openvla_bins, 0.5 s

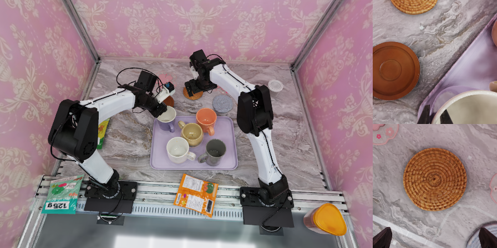R 58 -166 967, -13 17 98, 92 -34 18, 93. L -104 -68 900, 40 15 90, 64 66 -40, 12. Camera 841, 0 -49 -87

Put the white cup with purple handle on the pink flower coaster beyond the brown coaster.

128 128 128 128 128 128 254 128 128 128 128 128 128 0
